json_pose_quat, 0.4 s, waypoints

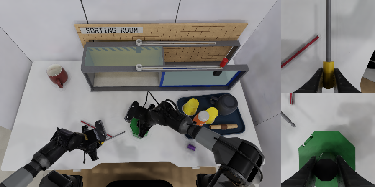R 237 -4 109, 12 33 -94, 93 -36 -1, 24. L 157 179 75, 13 -27 -95, -91 -41 -1, 13. Camera 2 2 868, 45 -1 -89, 0 -100 1
{"right": {"position": [0.237, -0.004, 0.109], "rotation": [0.102, -0.813, -0.554, -0.144], "gripper": 0.024}, "left": {"position": [0.157, 0.179, 0.075], "rotation": [0.079, 0.830, -0.536, 0.128], "gripper": 0.013}}

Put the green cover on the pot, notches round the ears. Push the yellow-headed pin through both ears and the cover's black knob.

{"right": {"position": [0.238, -0.004, 0.090], "rotation": [0.101, -0.814, -0.555, -0.138], "gripper": 0.013}, "left": {"rotation": [0.079, 0.831, -0.536, 0.128], "gripper": 0.000}}
